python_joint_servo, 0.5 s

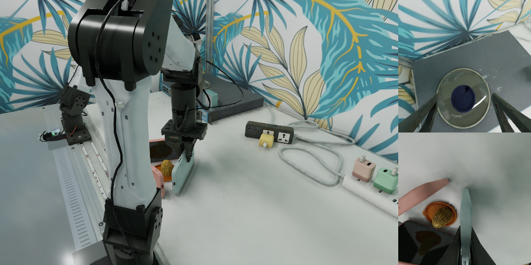R joints 43 92 62 -58 2 1, 209 -120 60, 2 0 -100, 67 -75 1, 12. L joints 18 124 109 -38 29 33, 553 404 148, 64 -29 -71, -41 -91 1, 89. Camera -59 -598 432, 48 74 -48, 84 -54 0
right.servo_j([0.745, 1.612, 1.076, -1.006, 0.030, 0.011])
right.gripper.move(0.012)
left.servo_j([0.322, 2.167, 1.911, -0.665, 0.513, 0.568])
left.gripper.move(0.089)

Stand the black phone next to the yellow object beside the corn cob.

right.servo_j([0.757, 1.639, 1.075, -0.987, 0.028, 0.024])
right.gripper.move(0.000)
left.servo_j([0.322, 2.163, 1.908, -0.662, 0.515, 0.567])
left.gripper.move(0.088)
